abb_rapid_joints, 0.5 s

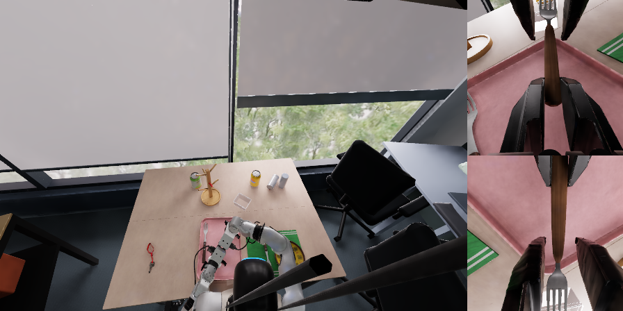R joints -108 -17 89 26 11 2 65, 299 87 93, 12 21 -97, 41 88 24, 25. L joints 16 33 -10 -45 -10 25 0, 254 111 71, 90 -35 -25, -40 -89 -23, 12. Camera -44 72 1007, 70 1 -71, 5 -100 3
T_ROB_R: MoveAbsJ [-108.4,-16.5,89.0,26.1,11.5,2.2,65.3], vmax, fine, tool0;
T_ROB_R: g_MoveTo 25.2;
T_ROB_L: MoveAbsJ [16.3,32.6,-10.1,-45.0,-9.7,25.1,-0.1], vmax, fine, tool0;
T_ROB_L: g_MoveTo 11.8;

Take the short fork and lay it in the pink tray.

T_ROB_R: MoveAbsJ [-108.9,-17.1,88.8,25.3,11.8,3.0,65.9], vmax, fine, tool0;
T_ROB_R: g_MoveTo 26.1;
T_ROB_L: MoveAbsJ [16.3,32.5,-10.3,-45.1,-9.5,24.3,0.1], vmax, fine, tool0;
T_ROB_L: g_MoveTo 0.0;
